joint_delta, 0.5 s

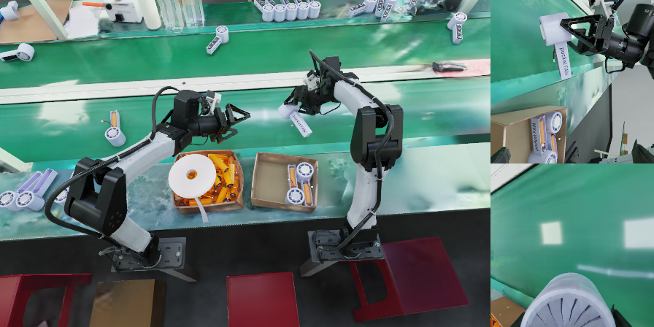R joints 4 122 97 -41 -34 22, 490 -184 113, 31 59 -75, -6 -77 -63, 58. L joints -27 92 60 2 40 -59, 349 11 212, 30 -87 -38, -6 -42 91, 91. Camera -151 3 899, 46 0 -89, -4 -100 -2

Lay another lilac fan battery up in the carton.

R554396371620380800459 L458447345775383405501
